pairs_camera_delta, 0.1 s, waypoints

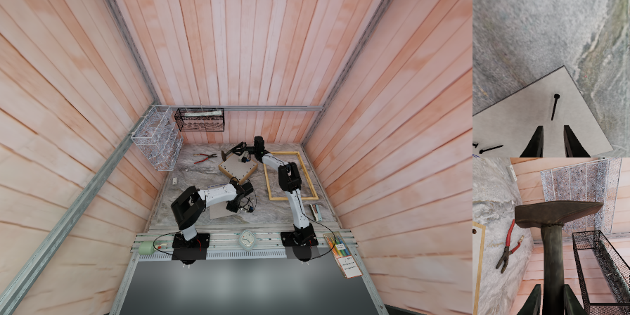R -18 -47 931, -100 2 7, -6 -74 -67, 21. L -20 308 826, -10 61 79, -32 73 -60, 19. Camera 878, 1 -63 -77

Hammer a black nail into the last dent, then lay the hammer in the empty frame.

R: position x=+0 y=+0 z=-1 rotation rx=-0.1 ry=-0.5 rz=-0.1 grip=-21 | L: position x=-3 y=+14 z=+13 rotation rx=+0.0 ry=-0.4 rz=+0.0 grip=+1
